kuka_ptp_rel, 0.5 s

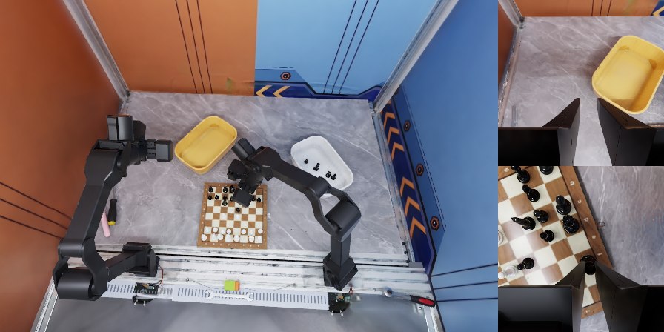R joints 45 111 82 -48 -6 -23, 283 -5 65, 9 24 -97, 93 -37 0, 8. L joints 0 68 67 -47 0 0, 327 304 235, 67 0 -75, 0 -100 0, 17. Camera -105 -19 940, 47 1 -88, 5 -100 1

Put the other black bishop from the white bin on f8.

R: PTP_REL {A1 -0.08, A2 1.11, A3 -2.63, A4 4.04, A5 -0.19, A6 0.22}
R: GRIP(2.9)
